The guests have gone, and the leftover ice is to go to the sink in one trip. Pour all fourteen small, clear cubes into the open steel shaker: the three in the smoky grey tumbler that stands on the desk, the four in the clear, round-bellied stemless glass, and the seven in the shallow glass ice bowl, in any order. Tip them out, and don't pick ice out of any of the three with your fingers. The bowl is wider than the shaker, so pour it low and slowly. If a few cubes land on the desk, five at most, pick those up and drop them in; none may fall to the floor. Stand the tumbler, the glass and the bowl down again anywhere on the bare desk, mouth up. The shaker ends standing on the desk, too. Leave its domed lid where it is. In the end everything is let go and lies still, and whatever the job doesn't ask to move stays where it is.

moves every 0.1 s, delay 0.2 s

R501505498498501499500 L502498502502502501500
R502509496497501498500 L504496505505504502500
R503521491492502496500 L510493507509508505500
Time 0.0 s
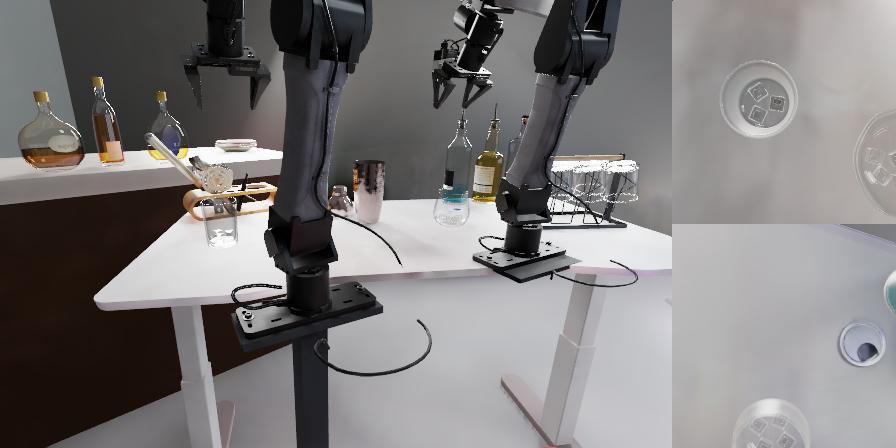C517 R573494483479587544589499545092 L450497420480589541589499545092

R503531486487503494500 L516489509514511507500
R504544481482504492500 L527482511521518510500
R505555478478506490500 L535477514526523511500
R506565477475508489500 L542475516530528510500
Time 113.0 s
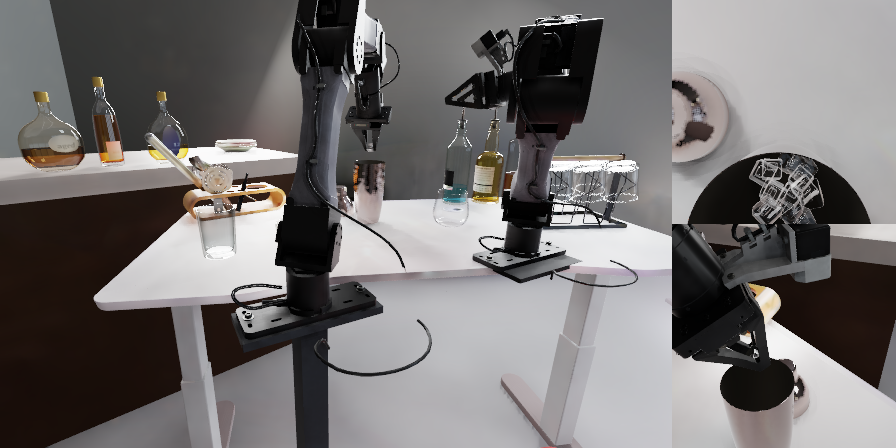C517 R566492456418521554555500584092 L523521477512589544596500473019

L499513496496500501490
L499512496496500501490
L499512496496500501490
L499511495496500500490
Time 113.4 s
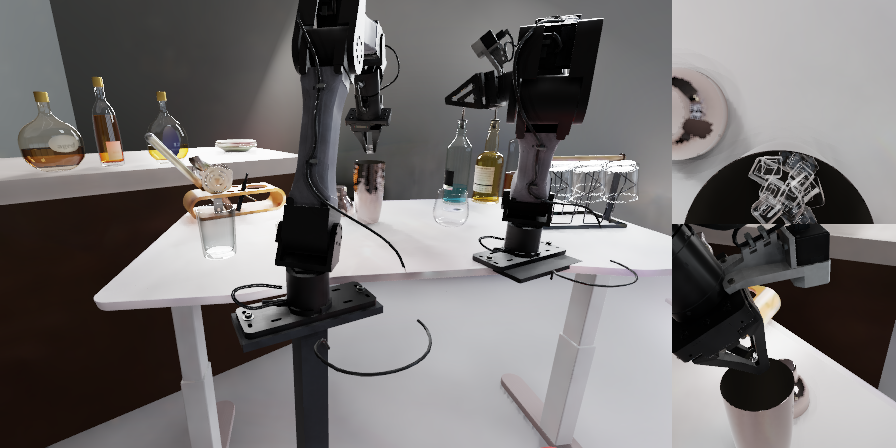C517 R566492456418521554555500584092 L523522477512589544596500473018

L499511496496500500490
L499512496496500501490
L499511496496500501490
L499511495496500501490
L499511495496500501490
L499512495496500501490
L499512495496500501490
L499511495496500501490
L499511495496500501490
L499511496496500501490
L499512495496500501490
L499511495496500501490
L499511495496500501490
L499511495496500501490
L499511495496500501490
L499511495496500501490
L499511495496500501490
L499510496497500500490
L500508497
L500505498
hold
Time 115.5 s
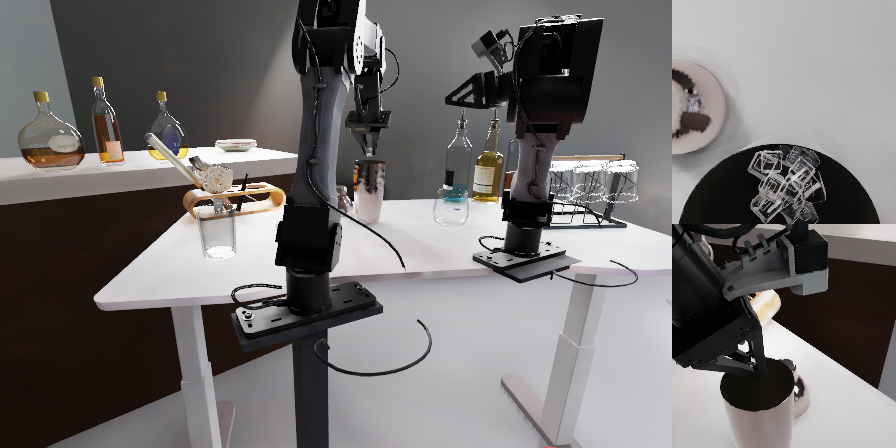C517 R566492456418521554555500584092 L523524476511590542596500473018

hold
hold
hold
hold
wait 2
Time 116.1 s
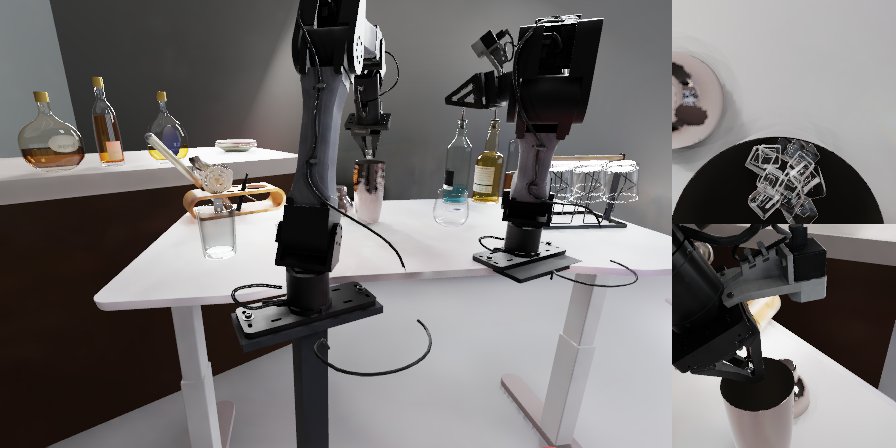C517 R566492456418521554555500584092 L523525475512591541596500473018

hold
hold
L500499501500500500516
L500499500500500500516
L500499500500500500514
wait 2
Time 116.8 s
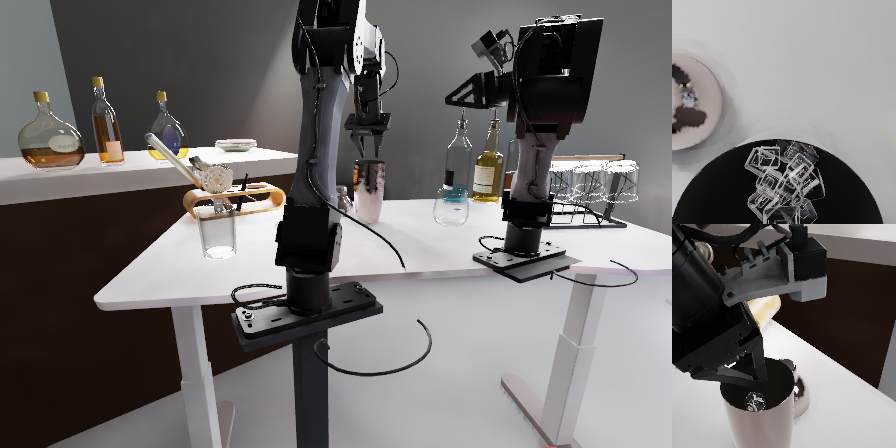C517 R566492456418521554555500584092 L523525475512590541596500473032

hold
hold
hold
L499489496500500500512
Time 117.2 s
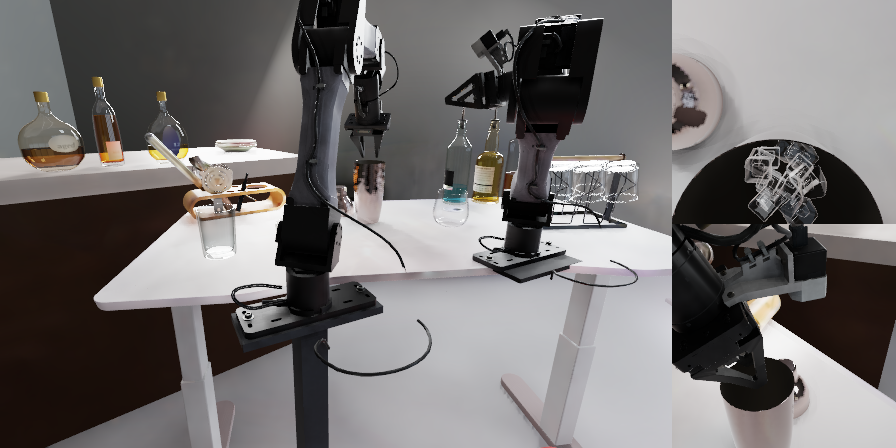C517 R566492456418521554555500584092 L523525475512590541596500473032

L497480491501500500512
L495464481501500500517
L492450472501500500511
L491436458503501499517
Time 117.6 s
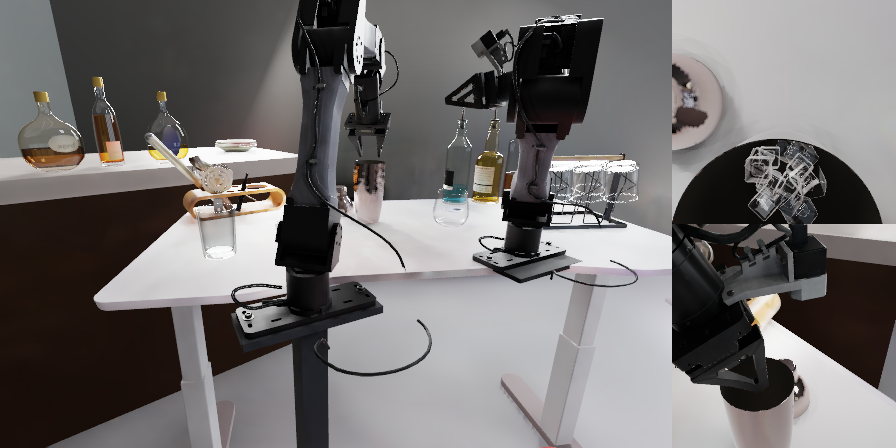C517 R566492456418521554555500584092 L523524475512591541596500473046

L490428446504502499511
L492444453503502499517
L495458454504503499511
L497473453503505499506
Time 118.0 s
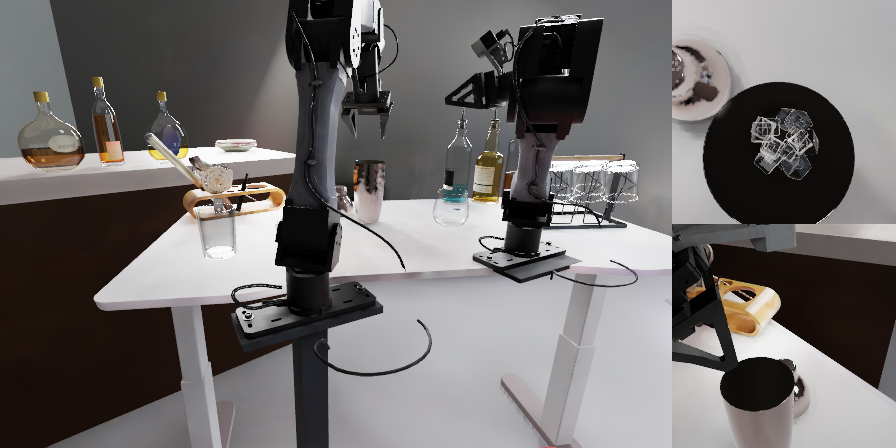C517 R566492456418521554555500584092 L521513469512590542596499473065

L498481449502505500500
L498477447504506499512
L499475447505506499512
L498476447505505499506
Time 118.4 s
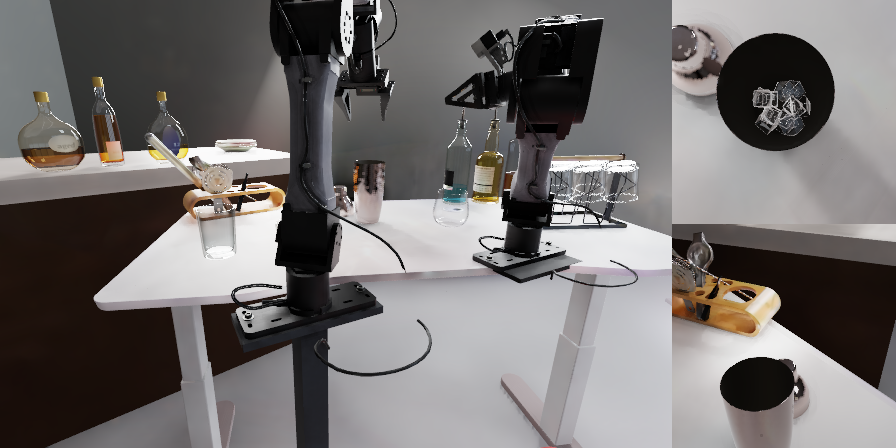C517 R566492456418521554555500584092 L518501456515587548596499471078

L499483458503504499500
L498484458503504499500
L496484457504503499500
L496483453504504499500
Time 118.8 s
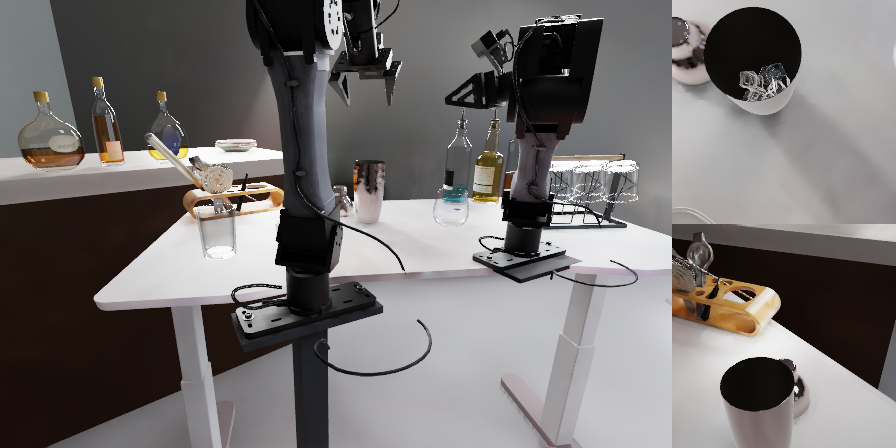C517 R566492456418521554555500584092 L518494444519583553594499467087

L496484460504503499500
L495485465504502499500
L496492470
L496494472501501501500
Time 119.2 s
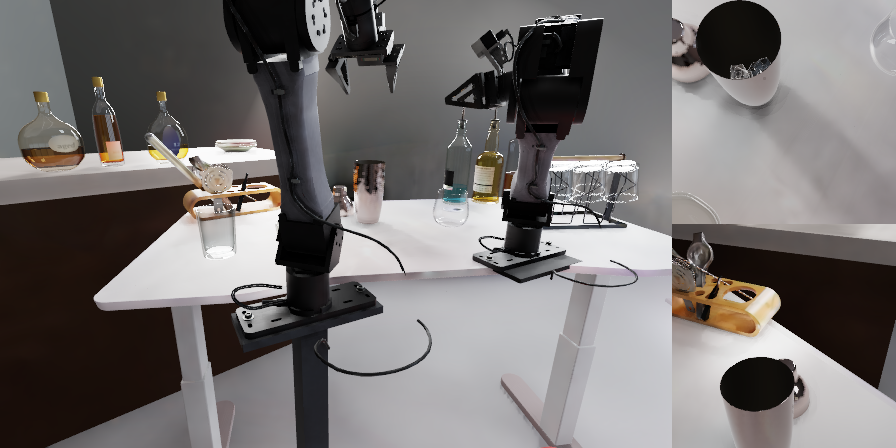C517 R566492456418521554555500584092 L518488434523578558593499464087

L495494474
L494493476501499500500
L493494478501499500500
L493495481
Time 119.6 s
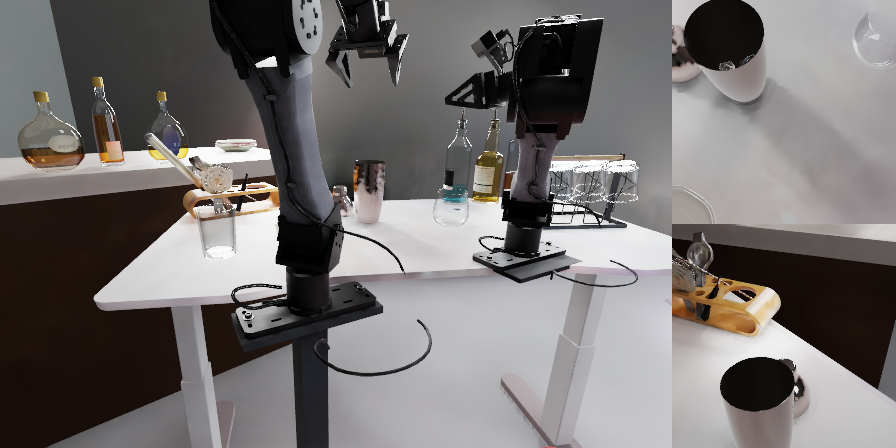C517 R566492456418521554555500584092 L519485428526577558592499460087

L494494481502498500500
L495493480502499500500
L494494483
L492496487501497500500
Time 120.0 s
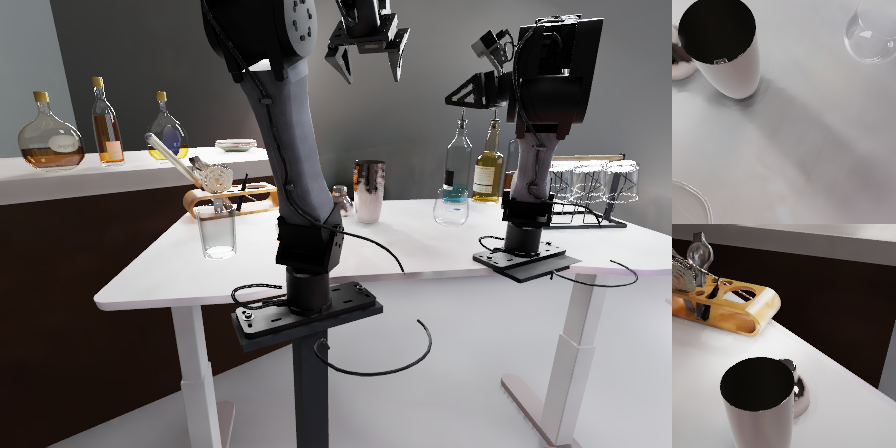C517 R566492456418521554555500584092 L519484425528576559591499459087

L492498490501496501500
L493498491500497501500
L493498491500497501500
L493498491501497501500
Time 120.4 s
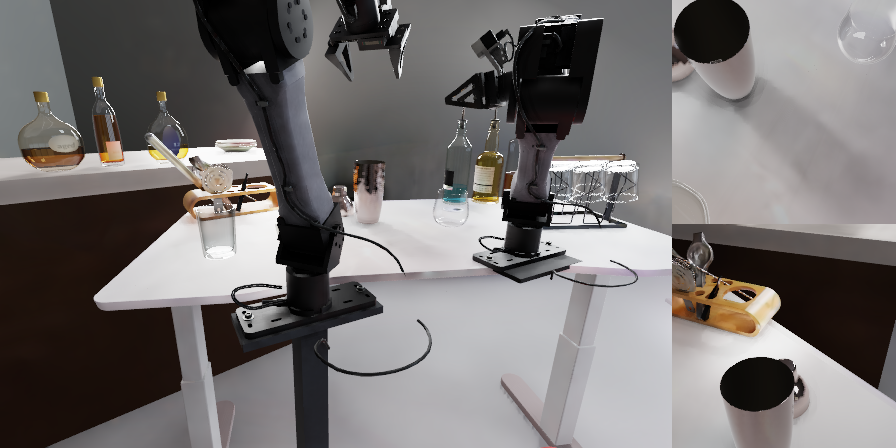C517 R566492456418521554555500584092 L519483423528575559591499458087

L493498492501497501500
L493498492501497501500
L493498492501497501500
L493498492501497501500
L493498492501497501500
L493498493501497500500
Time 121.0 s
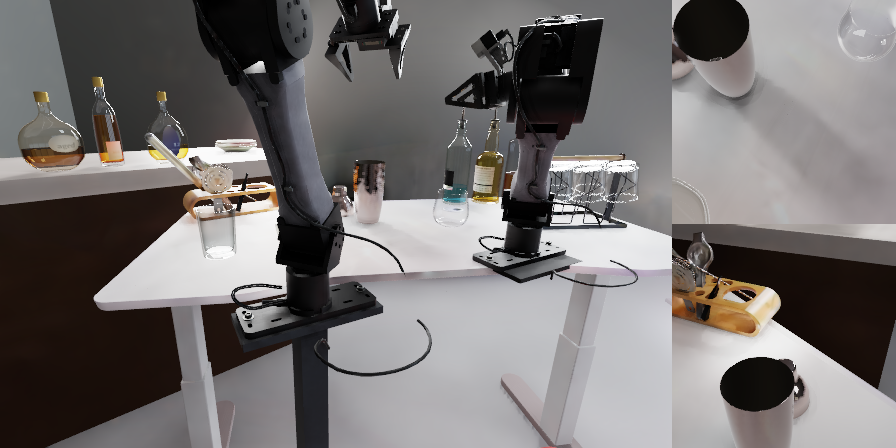C517 R566492456418521554555500584092 L519483423528576559591499458087

L495500496
L497502499
L499503500
L499503501
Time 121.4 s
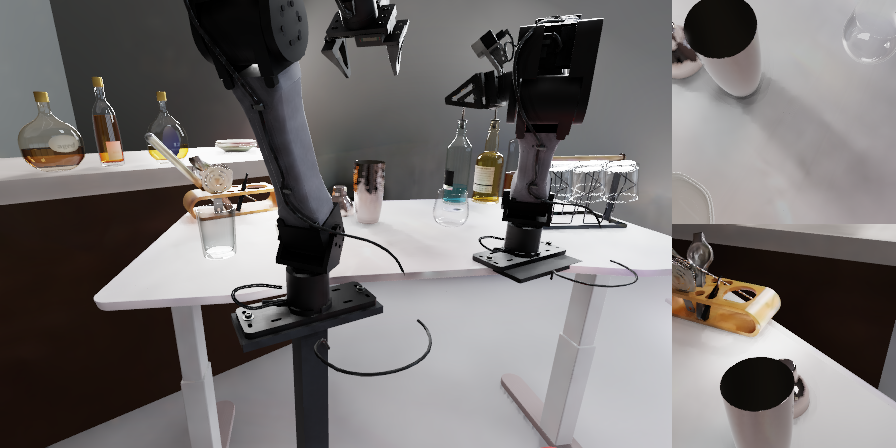C517 R566492456418521554555500584092 L517482421527574561592499460087

L499502501
L499502501
L500502501
L500502501
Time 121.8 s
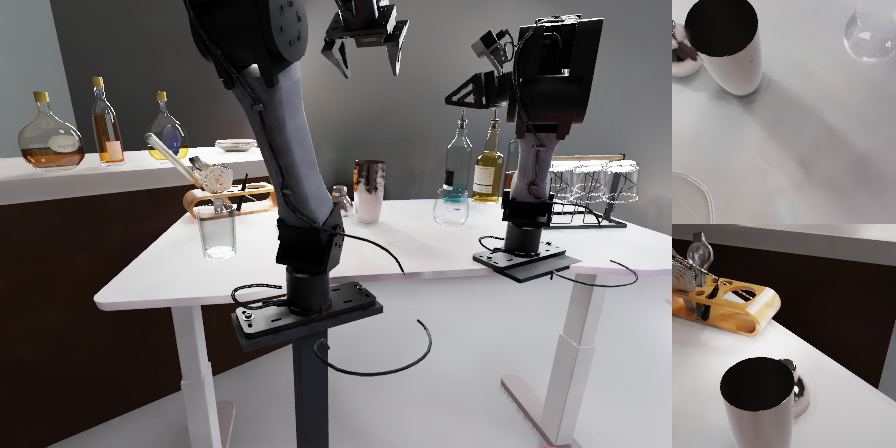C517 R566492456418521554555500584092 L517482421527574561592499460087

L500502501
L500502501
L500502501
L500502501
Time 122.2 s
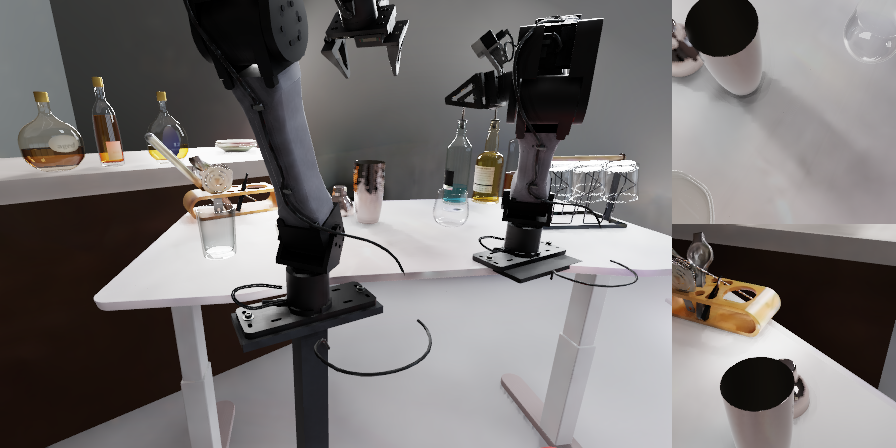C517 R566492456418521554555500584092 L517482421527575561592499460087

L500502501
L500502500
L500502500
hold
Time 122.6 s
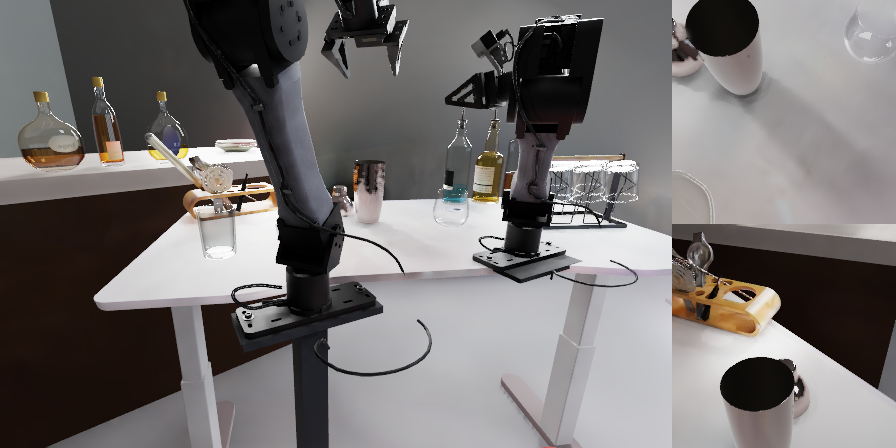C517 R566492456418521554555500584092 L517482421527575561592499460087

done
